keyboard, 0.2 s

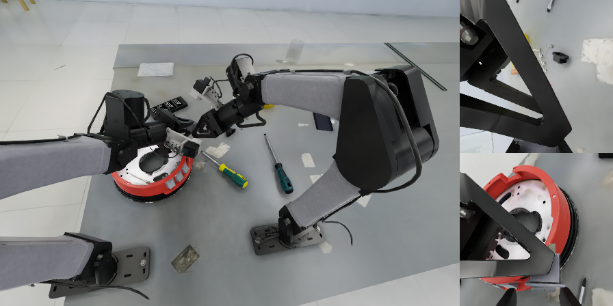R -48 424 371, -76 65 -4, 35 47 81, 38. L -78 420 382, 66 41 63, -18 90 -40, 26. Camera 555, 8 81 58, 100 -9 0

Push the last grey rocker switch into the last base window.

R> x1 L> x11
